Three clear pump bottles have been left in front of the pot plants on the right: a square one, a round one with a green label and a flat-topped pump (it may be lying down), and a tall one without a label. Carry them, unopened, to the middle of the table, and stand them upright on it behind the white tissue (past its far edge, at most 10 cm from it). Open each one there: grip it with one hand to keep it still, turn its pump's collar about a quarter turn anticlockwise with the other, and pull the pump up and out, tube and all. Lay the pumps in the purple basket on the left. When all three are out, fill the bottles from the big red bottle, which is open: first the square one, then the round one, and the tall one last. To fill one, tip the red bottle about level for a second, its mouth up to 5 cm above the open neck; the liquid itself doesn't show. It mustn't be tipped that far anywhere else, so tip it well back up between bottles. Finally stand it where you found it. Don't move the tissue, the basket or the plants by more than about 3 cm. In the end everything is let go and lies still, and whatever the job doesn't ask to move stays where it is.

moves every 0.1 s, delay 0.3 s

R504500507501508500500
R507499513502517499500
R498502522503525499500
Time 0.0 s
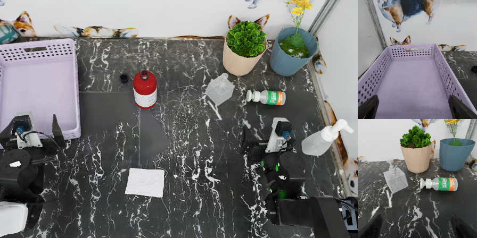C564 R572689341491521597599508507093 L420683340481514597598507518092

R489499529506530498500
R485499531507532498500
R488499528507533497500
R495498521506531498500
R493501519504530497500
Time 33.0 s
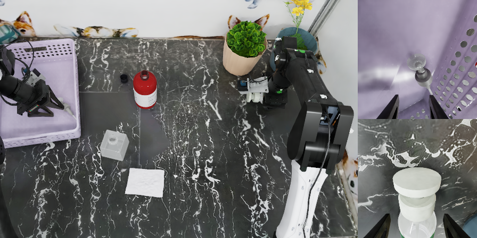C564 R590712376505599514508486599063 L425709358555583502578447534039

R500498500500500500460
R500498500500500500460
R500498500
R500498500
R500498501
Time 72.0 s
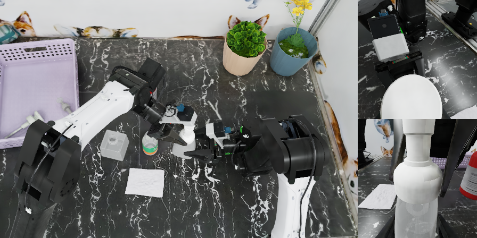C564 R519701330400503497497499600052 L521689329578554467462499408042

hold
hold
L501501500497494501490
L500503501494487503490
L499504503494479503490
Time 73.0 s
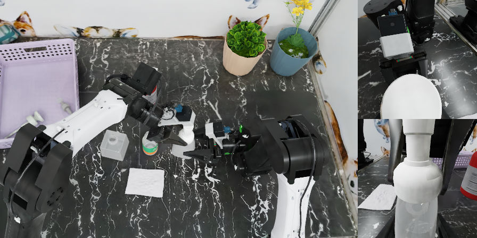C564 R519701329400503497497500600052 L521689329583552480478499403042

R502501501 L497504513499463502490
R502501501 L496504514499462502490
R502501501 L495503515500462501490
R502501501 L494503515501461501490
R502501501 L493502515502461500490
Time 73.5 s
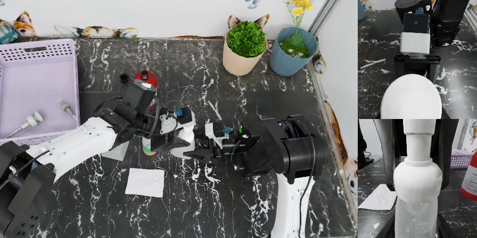C564 R518701329400503497497500600052 L521689330584553507509498400042

R502501501 L491501515502460499490
R502501501 L490500514503460499490
R502501501 L489500514503460498490
R502501501 L488499513503460498490
R502501501 L487498512503460497490
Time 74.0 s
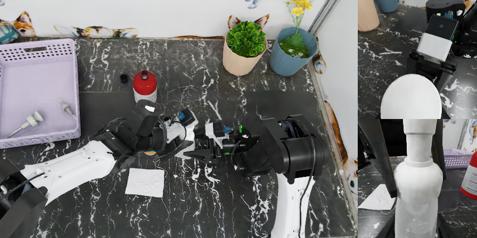C564 R519701329400503497497500600052 L521689331574555539547499412042

L487497511504460496490
L487497509504461496490
L489495508504463495490
L492495507504465494490
L495495506503474494490
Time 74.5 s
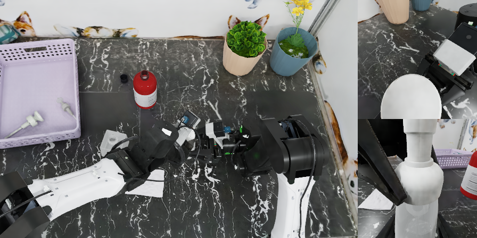C564 R519701329400503497497500600052 L521689331556554562574501433042

R501501501 L499493505503481494490
L501488504504488493490
R501501501 L503484504505492493490
L503481504505495493490
L503477504505495493490
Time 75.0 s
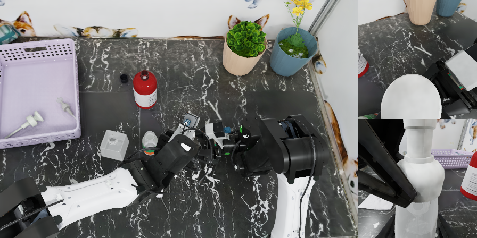C564 R519701329400503497497499600052 L521688332539552576589500454042

L503473503505495493490
L503469503505495493490
R501501501 L502464502505495494490
L501459501504496495490
L499447500503496496490
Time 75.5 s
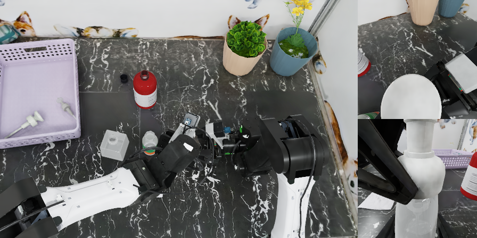C564 R519701329400503497497499600052 L521687332537553576590500456042

R501501501 L497439498503496497490
L494434497503495498490
L491434497502495499490
L488446497501495500490
L486457497501494501490
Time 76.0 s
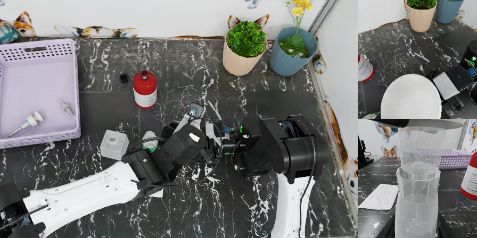C564 R519701329400503497497499600052 L523671332538552576589499455042

L485478497500494502490
L486490499501494502490
L487496500501494501490
L489494501502494499490
L491492502503494498490
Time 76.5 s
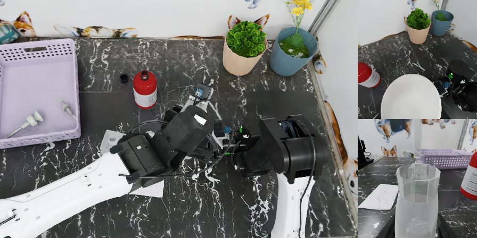C564 R519701329400503497497499600052 L523656331539553576589499454042

L491490502504494498490
L492490502504494498490
L493492502503495498490
L495498503502496499490
L497502503
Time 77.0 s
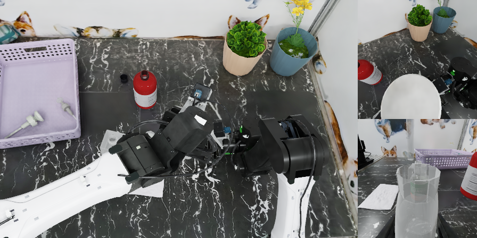C564 R519701329400503497497499600052 L522656330537554576590500456042

L499504502
L500502501
hold
L501502500
L501502500
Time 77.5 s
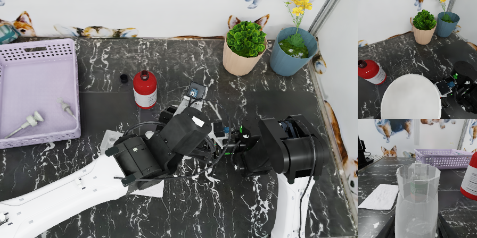C564 R519701329400503497497499600052 L520654331535551578591500460042

L501502500
L501502500
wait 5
R501498500499500500540 L499500500499501502490
R501495500499500500540 L497498499498502504490
R502493499499499500535 L489499503497502507490
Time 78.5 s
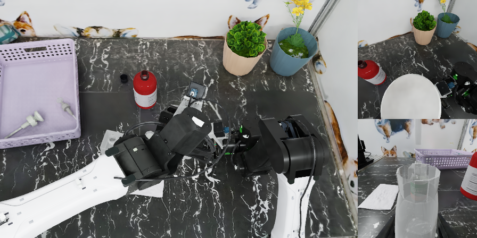C564 R519701329400503497497499600052 L520654331535551579591500460042

R504487498503498500500 L481499506497503509490
R512484499505498501500 L471501512496504512490
R519479501507499501500 L462502516495504514490
R519476501508498502500 L468498511496504511490
R517475501509498502500 L468495509497504511490
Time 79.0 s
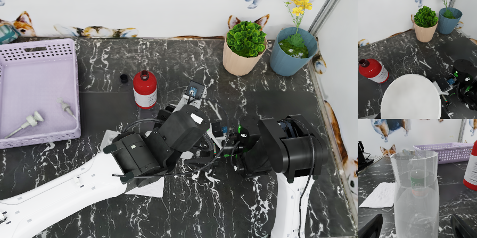C564 R519704329400505498498509600092 L517656332533555577591504459042

R513477498508497502500 L467492510497505511490
R510478498508496502500 L471492508498504509490
R508475499509496502500 L466493512497503510490
R508473501510496503500 L464494512497503511490
R507473502511497503500 L470494509497504509490
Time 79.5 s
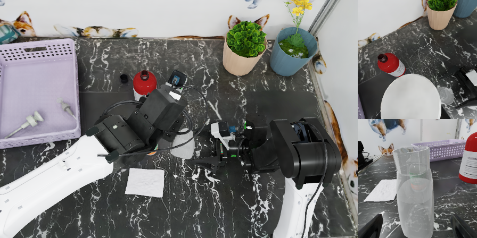C564 R524704329400507500500511599092 L504660339524564573589515458042

R507473501510497504500 L467495511497504510490
R507472501510497504500 L465497511496504511490
R506471503511497504500 L470495510497504509490
R506469505511497505500 L468496512496503510490
R506468505511497505500 L467500512496503511490
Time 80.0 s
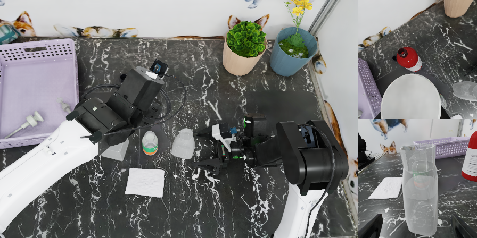C564 R525704327400509498499512599092 L489662345514570570586526457042

R506469505511497505500 L472501510496503510490
R506468505511498505500 L468507512494502511490
R506468505511498505500 L467510513493502512490
R506468505510498505500 L472509512493502510490
R507468506510498505500 L468511513493502511490
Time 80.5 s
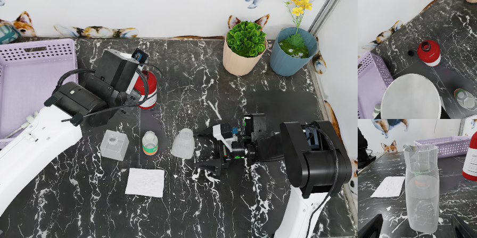C564 R526704327401510497499511599092 L476661351506573568584533457042

R507468507510498505500 L467511513492502512490
R507468507510498505500 L471510511493502510490
R508470506508498503500 L468511512493501511490
R509472506505498502500 L466512512492501512490
R509477505503499501500 L470510512493500510490
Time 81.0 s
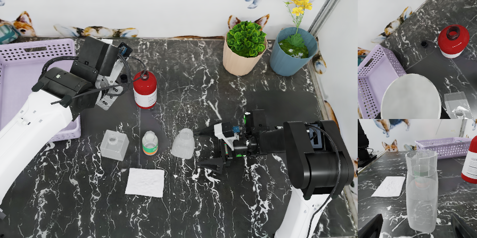C564 R527702327401511496497508600092 L463664357496577564580541456042

R514481511502500496500 L465511513493499511490
R518480516502500492500 L462513512492498512490
R518479522504501492500 L466511510493499511490
R515474528501503493500 L466511510492498511490
R511472530496505494500 L467511508492498511490
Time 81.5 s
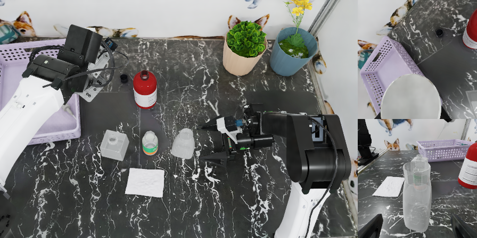C564 R529698330401515493494505600092 L451668362487580559576546454042

R509468537494507494500 L466511509492497510490
R502467544497508497500 L461515509491495511490
R496469546500509500500 L457517508490493511490
R495474540502508502500 L463515506491494510490
R491474536505508504500 L462517504490492509490
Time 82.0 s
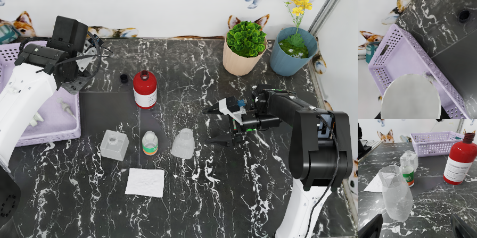C564 R533691343404527495497506600092 L437673368474582552573552455042

R488473534508507506500 L461519503489491509490
R490473528509506506500 L466517502490492508490
R488471526509506506500 L464522498488489508490
R487468526511506506500 L463525495487486507490
R490466522511505505500 L471519496490488505490
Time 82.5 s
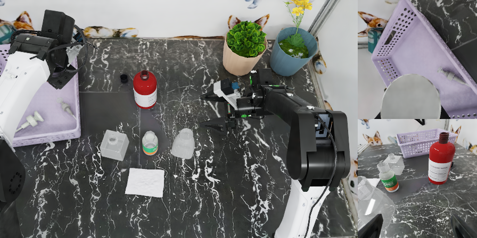C564 R529692353404527503506511599092 L423679373462582542573555458042

R486465524512506505500 L469523493490485504490
R484464527513507505500 L468526490489483504490
R475470529513509505500 L469529495491482503490
R468473532513510505500 L470534495491482503490
R473476530512509505500 L477528491492486502490
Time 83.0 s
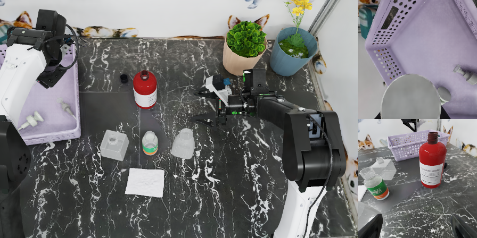C564 R524693358404526509512512599092 L413686374454584530575555463042

R476483527510507504500 L485524490493490502490
R481486523508506503500 L490519490494494502490
R481484521509504503500 L492517493496496502490
R481479520510502503500 L493519493495496502490
R484475520511502503500 L493520493495497502490
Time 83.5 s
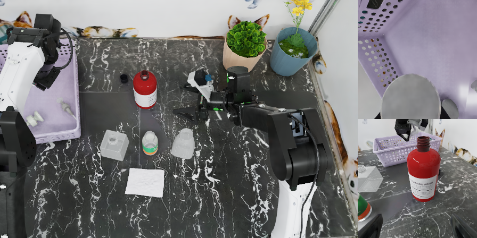C564 R512697364405526518521509597092 L405696375449584517580554473042

R490472518511502504500 L493518493495497502490
R492472516511501504500 L493517492495497502490
R492472515510500504500 L493517492495497502490
R491472515510500504500 L493519491494498502490
R490472514510500504500 L493520490494498502490
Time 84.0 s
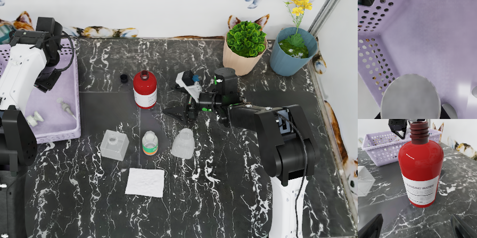C564 R506700367406528520523509597092 L405699376449584517580554474042

R491473512510500504500 L493521490494498502490
R491474512509500504500 L493519490494498502490
R494472512510500505500 L493514492495498501490
R496470513510500505500 L494511492495498501490
R498468512510500505500 L494510492495498502490
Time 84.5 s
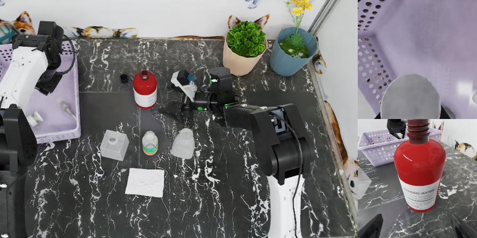C564 R503701368406529520523508597092 L405702375449584516580554474042

R499468512510499505500 L494510491495498502490
R499468512510499505500 L494510491495498502490
R498468511510499505500 L495511491495498501490
R499472509509499505500 L495510492495499501490
R500478505507499504500 L496508492495499501490
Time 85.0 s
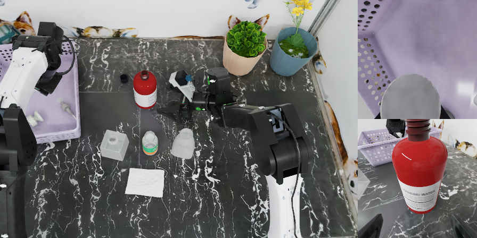C564 R502701368406529520523508597092 L404703375449584516580554474042

R501482502505499503500 L498504494496499501490
R500486501504499502500 L499500496
R500488500503499501500 L500498499
R500490500 L501495502
R500491501 L501494503
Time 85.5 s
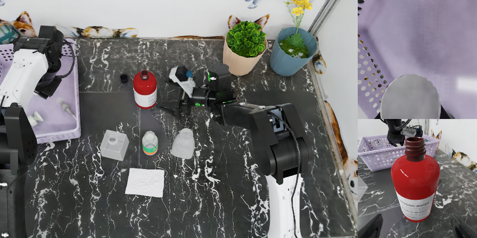C564 R501697370405525521523503597092 L403706373448584511580553473042

R500494501 L501495504
R501498501 L501495503
L501497502
R501503499
R501503499
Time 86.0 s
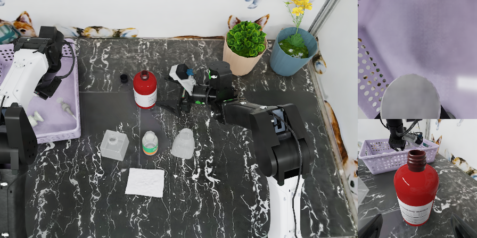C564 R501693371405523521522501598092 L403705373447584511580553473042

R501503499
R500503499
R500503499
R500502499
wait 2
R493500504501501503500 L500499500500500500517
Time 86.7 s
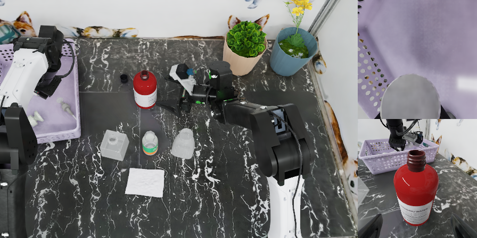C564 R501694370405523521522501598092 L403705373447584511580553473042

R485499508502502506500 L500500500500500500517
R479503510502502507500 L500499500501500500516
R475512510501501507500
R475521507499501505500
R480523506498501504500
R485519506498502502500
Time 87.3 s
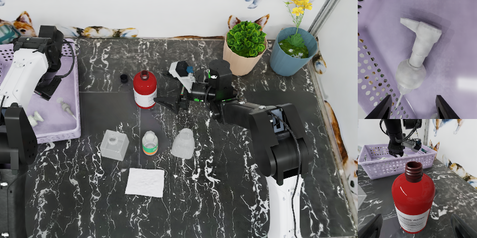C564 R498691372404518522522498597092 L403706373447584511580553473058

R487515507499502502500 L500498501
R488515506 L500496501
R487518505 L500496501
R487521504497501500500 L500496500
R488521504496501500500 L500496500
